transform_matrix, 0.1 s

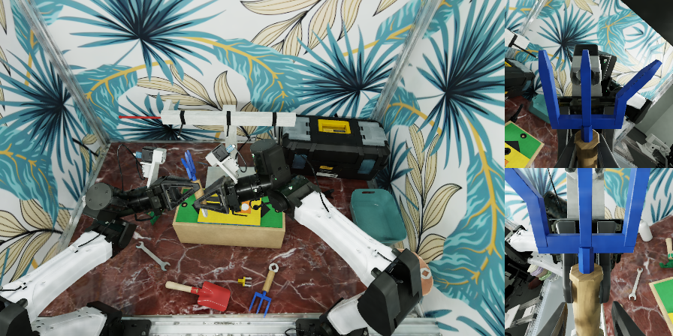R 229 42 351, -14 97 -22, 80 -1 -60, 44. L 248 56 379, 16 -96 22, -80 1 60, 19. Camera -108 -64 896, 62 -2 -78, 0 -100 2
right matrix: 0.582 0.800 -0.145 0.229 0.260 -0.014 0.966 0.042 0.770 -0.600 -0.216 0.351; gripper: 0.044
left matrix: 0.582 -0.797 0.158 0.248 0.270 0.006 -0.963 0.056 0.767 0.603 0.219 0.379; gripper: 0.019

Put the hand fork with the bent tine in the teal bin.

right matrix: 0.580 0.802 -0.145 0.228 0.258 -0.012 0.966 0.042 0.773 -0.598 -0.214 0.352; gripper: 0.040
left gripper: 0.000
